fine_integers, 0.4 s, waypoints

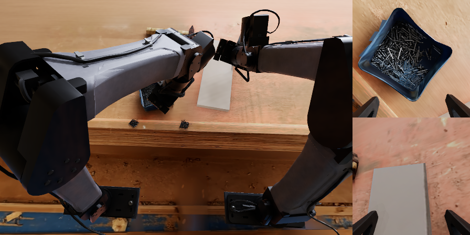R 511 -163 38, 69 9 -72, -16 -95 -27, 92. L 323 53 63, 22 24 -95, 80 -59 4, 92. Camera 55 0 548, 36 4 -93, 4 -100 -3
51057,-16323,3763,-27189,3792,-10664,9200,32342,5292,6334,-26671,-13589,-4604,9200

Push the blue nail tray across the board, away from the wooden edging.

51395,-15940,3264,-27019,3905,-10854,9200,32106,5693,6282,-26428,-13379,-4608,9200
